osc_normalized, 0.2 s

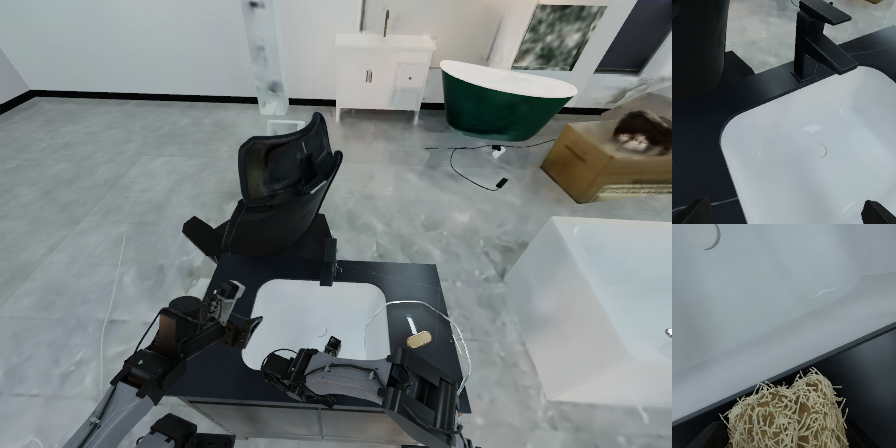R 164 0 20, 30 -15 -94, -42 -91 1, 69. L 268 200 200, 74 -43 -51, -50 -87 0, 91. Camera -72 -36 876, 70 2 -71, 4 -100 1

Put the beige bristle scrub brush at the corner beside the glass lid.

[-0.001, -0.001, 0.082, 0.000, 0.000, 0.000, 0.39, 0.000, 0.000, 0.000, 0.000, 0.000, 0.000, -0.99]
